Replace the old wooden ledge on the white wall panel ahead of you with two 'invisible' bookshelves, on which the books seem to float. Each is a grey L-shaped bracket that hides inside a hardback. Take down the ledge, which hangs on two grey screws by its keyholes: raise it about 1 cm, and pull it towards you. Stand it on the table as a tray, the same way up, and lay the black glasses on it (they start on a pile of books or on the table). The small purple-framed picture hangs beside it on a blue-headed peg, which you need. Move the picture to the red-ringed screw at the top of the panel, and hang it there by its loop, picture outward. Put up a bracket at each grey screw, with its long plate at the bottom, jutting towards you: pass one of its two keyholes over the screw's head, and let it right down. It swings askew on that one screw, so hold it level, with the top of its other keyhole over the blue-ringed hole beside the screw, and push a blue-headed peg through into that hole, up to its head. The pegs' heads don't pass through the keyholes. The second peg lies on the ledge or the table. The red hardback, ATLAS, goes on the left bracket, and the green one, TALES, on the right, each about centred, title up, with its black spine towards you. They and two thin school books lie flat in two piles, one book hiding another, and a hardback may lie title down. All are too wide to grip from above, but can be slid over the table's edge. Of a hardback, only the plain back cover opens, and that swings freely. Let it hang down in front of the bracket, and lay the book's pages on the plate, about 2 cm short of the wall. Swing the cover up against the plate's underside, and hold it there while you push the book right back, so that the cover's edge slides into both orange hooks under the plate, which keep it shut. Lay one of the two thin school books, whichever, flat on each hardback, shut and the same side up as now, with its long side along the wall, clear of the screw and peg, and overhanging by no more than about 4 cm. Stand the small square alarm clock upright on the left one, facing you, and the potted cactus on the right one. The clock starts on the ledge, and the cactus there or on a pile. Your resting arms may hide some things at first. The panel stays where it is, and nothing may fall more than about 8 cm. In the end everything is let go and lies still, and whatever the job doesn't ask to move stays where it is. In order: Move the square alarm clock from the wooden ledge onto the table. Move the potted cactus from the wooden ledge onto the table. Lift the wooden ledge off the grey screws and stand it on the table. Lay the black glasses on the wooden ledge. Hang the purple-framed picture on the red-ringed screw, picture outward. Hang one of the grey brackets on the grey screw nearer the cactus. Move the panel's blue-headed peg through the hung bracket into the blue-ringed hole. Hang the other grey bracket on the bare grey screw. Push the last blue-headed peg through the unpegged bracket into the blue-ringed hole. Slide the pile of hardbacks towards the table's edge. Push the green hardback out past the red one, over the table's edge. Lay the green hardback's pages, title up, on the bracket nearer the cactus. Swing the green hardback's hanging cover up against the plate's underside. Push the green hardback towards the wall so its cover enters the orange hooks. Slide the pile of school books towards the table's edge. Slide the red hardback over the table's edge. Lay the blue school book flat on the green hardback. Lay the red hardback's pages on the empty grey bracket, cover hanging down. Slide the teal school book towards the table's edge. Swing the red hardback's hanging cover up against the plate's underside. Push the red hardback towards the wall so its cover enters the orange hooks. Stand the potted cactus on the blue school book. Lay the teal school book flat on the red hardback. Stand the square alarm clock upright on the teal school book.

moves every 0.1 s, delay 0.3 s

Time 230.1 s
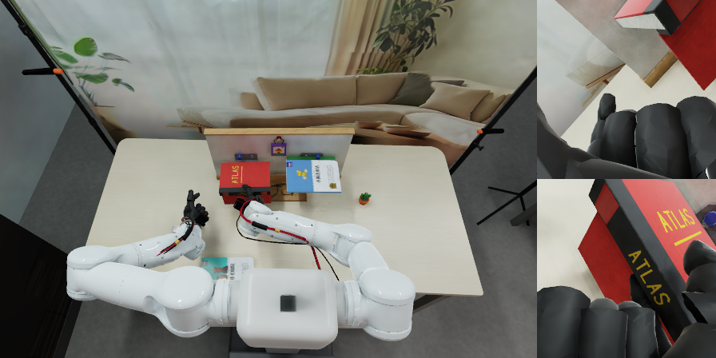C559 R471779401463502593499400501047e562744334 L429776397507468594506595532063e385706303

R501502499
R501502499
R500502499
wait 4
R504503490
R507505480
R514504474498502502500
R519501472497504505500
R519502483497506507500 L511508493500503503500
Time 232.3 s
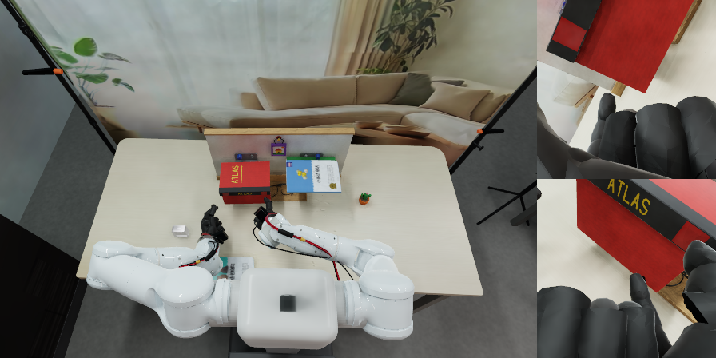C559 R491785390489509599529405512047e579752323 L450790386528469591488593535063e394720312

R517502503497509509500 L527505506507497501500
R521504503496510510506 L521497509509493498500
R525504504495512512506e514504483 L517491513511489495500
R530505506495513513505e514505479 L520490507510487493500e528536489
R530504507495513513500 L518492500508485493500e529540478
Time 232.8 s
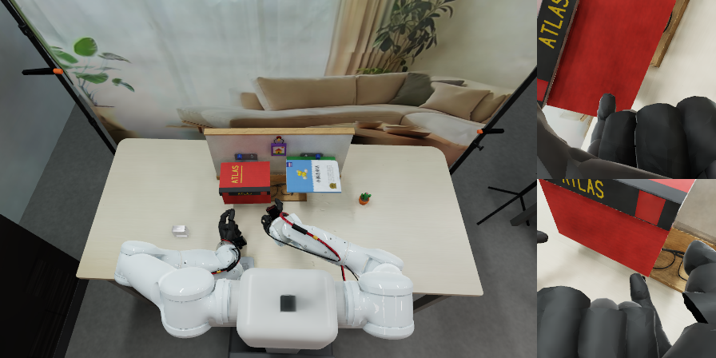C559 R500787390503516599548413513050e585754315 L465792387526459588482587546063e405735315

R532505507495513514500 L515498492500485490500
R533504508496513514500 L516498490495488488500
R536505508496513513505 L511495492490492488500
R536504508496513514505e502507469 L507494496486496488500e501508480
R538504508496513514505e500507469 L504491501486500490500e494501487
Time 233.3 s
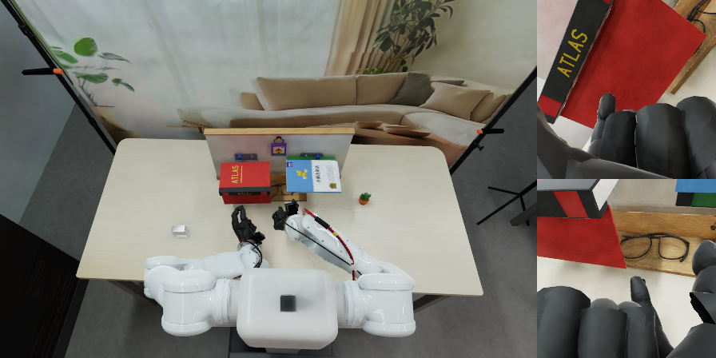C559 R515790393519529594570429507054e591757304 L475788386499451587484586549063e417749310

R538504507496512514500 L502490503486502491500
R526501506498508509500 L501491504491501495500
R527501506499508508500 L502489510494502496500e500502494
R532502506498508511500 L501493513491502496500e501503494
R531503505498508508500 L499493511493501496500
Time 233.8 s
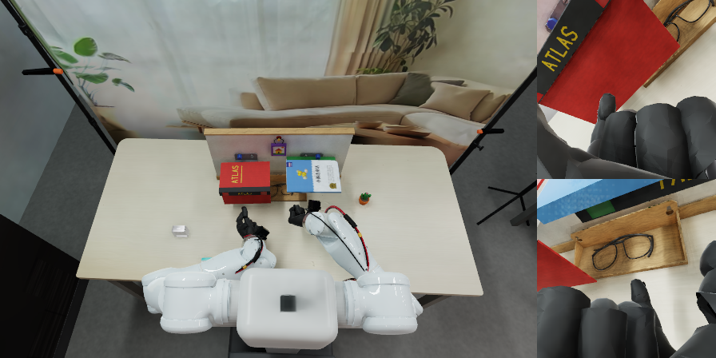C559 R531793396529541587585447497060e593759291 L477786386492474596497597525063e417753303

R533503505498508508507 L500494515497500498500
R534503504498508511507 L500496521
R536503505499509509500e497502485 L500497521e510505501
R536505504499508508500e494503486 L499498511e508506495
R536505503498508510500 L499501502
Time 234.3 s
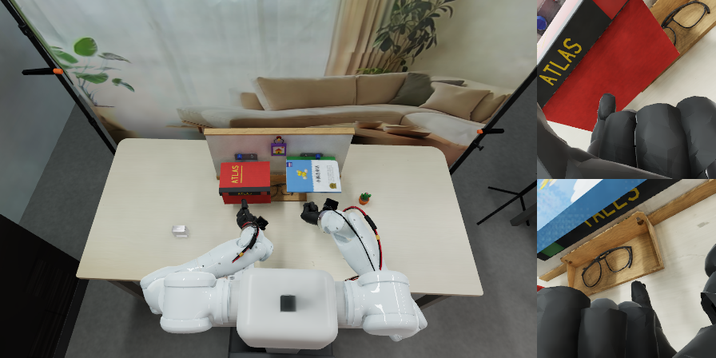C559 R545794398530550581592464487066e594759284 L477785393493485599501599515063e418753303

R537505503498509510500
R536506502498509509500
R537508501498510509500e482507491
R537508501499510509500e476509493 Le505505491
R536510499499511509500 Le506506490
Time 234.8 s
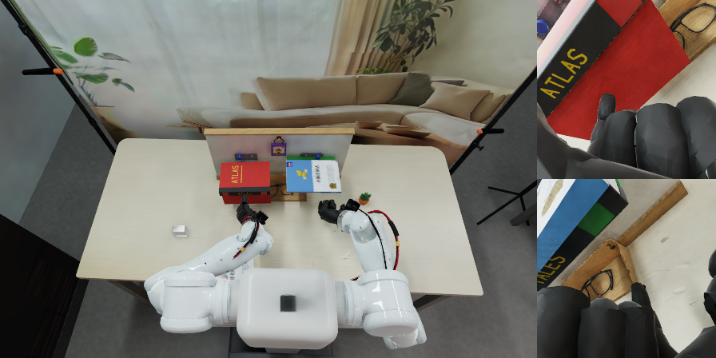C559 R562796399532558575595480475066e591760278 L477784396493485599501599515063e420755302

R538512498499511508500
R535513498499511508500e479506500
R532514500499511507500e474508505
R527512503500510506500 Le506506490
R525510503500508504500 Le507507488
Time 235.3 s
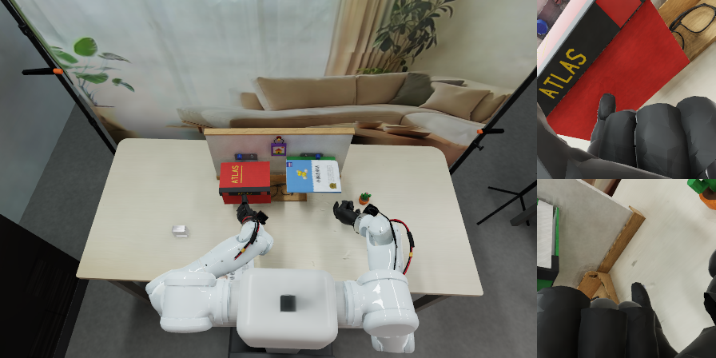C559 R580802398535565568591493460066e584763276 L477784396493485599501599515063e421756300

R519508503500506504500e485504509
R514505506500504502500e484504514
R509503510501503502500
R507502510
R506502508 Le508506488
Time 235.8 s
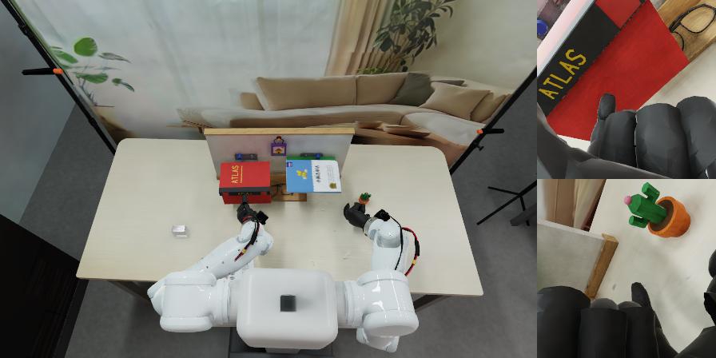C559 R590808399538568562586499449066e577765279 L477784396493485599501599515063e423757298

R506501507 Le509507487
R506500507e493501512
R506501507e492501513
R505500507
R504500504 Le507504491
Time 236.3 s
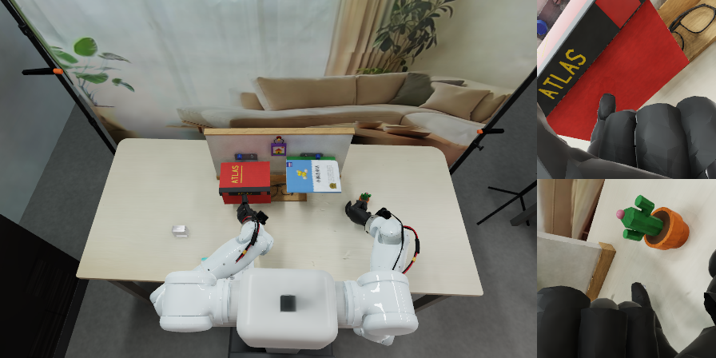C559 R593810403538568562586499449066e576765283 L477784396493485599501599515063e425759295

R502499502 Le506504491
R502498502
R502498502
R502498501
R502498501
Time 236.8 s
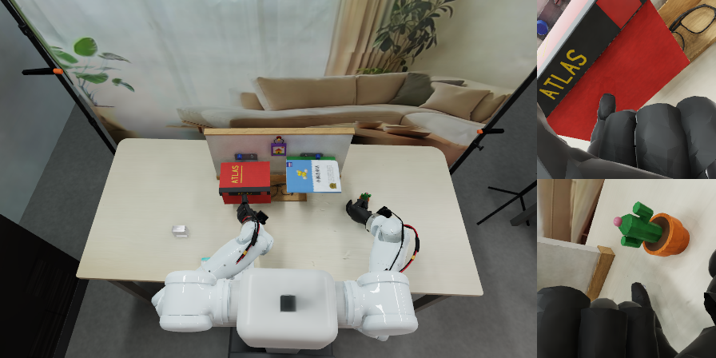C559 R593810404538568563585500448066e574765286 L477784396493485599501599515063e426759294

R502499501
R502499501
hold
hold
hold
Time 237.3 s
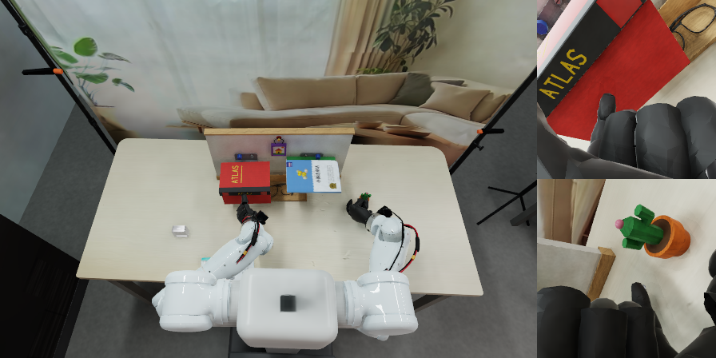C559 R594810405538568563585500448066e574765286 L477784396493485599501599515063e427760294

hold
L500500508
L500500515
L499498518
L499498517e512504504
L499499517e513504502
L497501515
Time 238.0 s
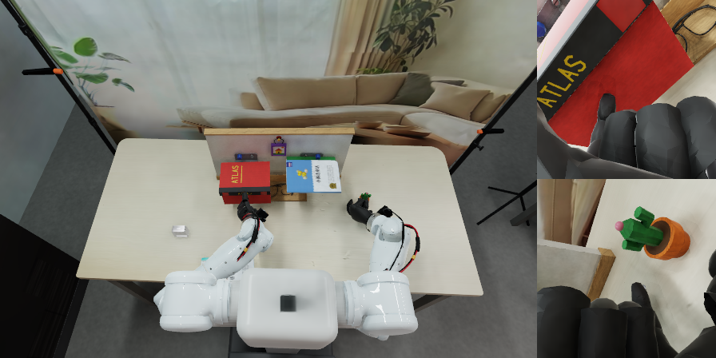C559 R594810405538568563585500448067e574765286 L477784400493485599501599515063e428760296

L497500510
L496496507501500501495
L495495506500500501495e505502498
L493494505500500500491e505502496
L492494502500499499491
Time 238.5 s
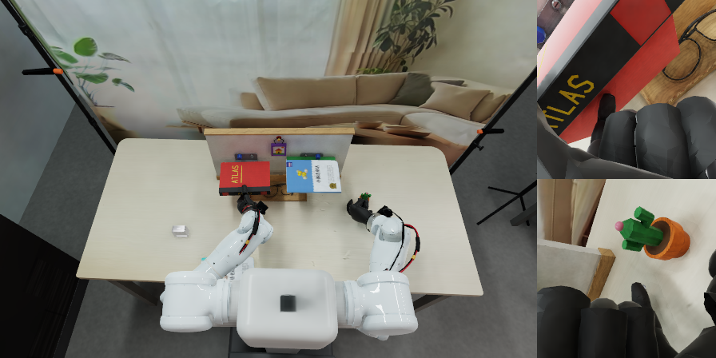C559 R594810405538568563585500448067e574765286 L477784406493485599501599515063e432761298

L493494501500500500491
L493494501500500500491
L496497501500500500491
L499498500500500500491e504502496
L500499500500500500491e504502496
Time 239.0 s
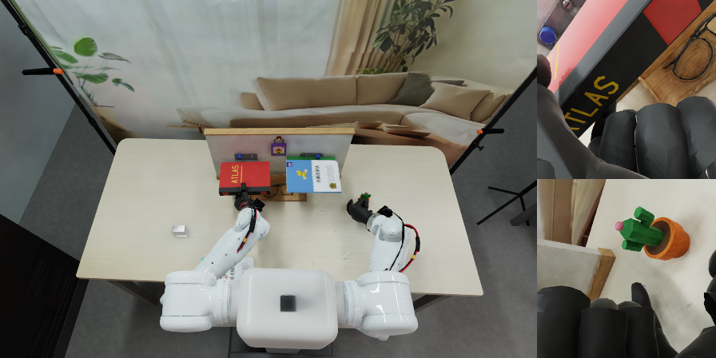C559 R594810405538568563585500448067e574765286 L473781407494485599500599515044e432761297

L500499500501500499491
L500498500501500499491
L500499500500499500491
L500500500500500500493
L500500500500500500495
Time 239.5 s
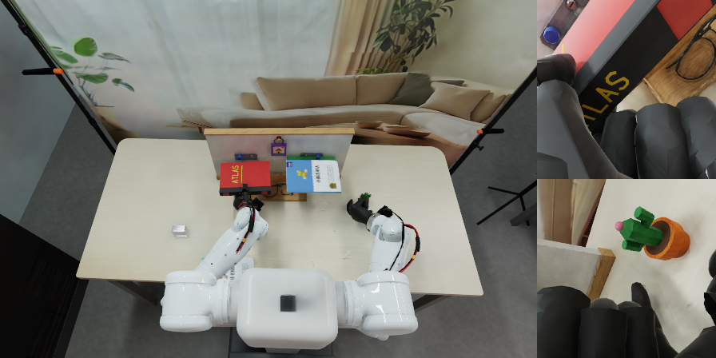C559 R594810405538568563585500448067e574765286 L473781408494484599500599516027e432761296

L500500500500500500495
L500500500500500500505
hold
hold
hold
